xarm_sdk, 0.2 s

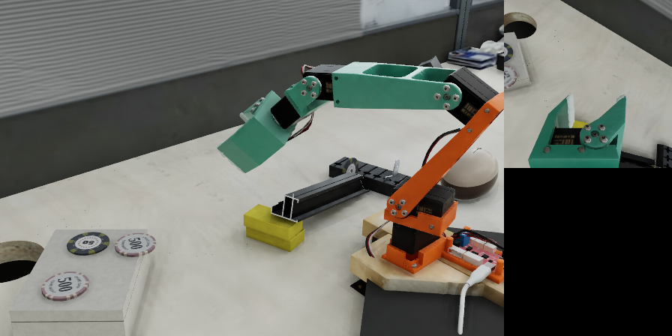R 176 -69 107, 66 -28 -70, -15 -96 25, 45. Camera 20 499 352, 22 -88 -42, -97 -24 -1
arm.set_servo_cartesian([175.8, -69.0, 106.8, 160.3, -42.3, 4.7])
arm.set_gripper_position(453)

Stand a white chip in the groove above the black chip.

arm.set_servo_cartesian([187.2, -47.1, 105.8, 159.2, -48.9, 10.2])
arm.set_gripper_position(440)
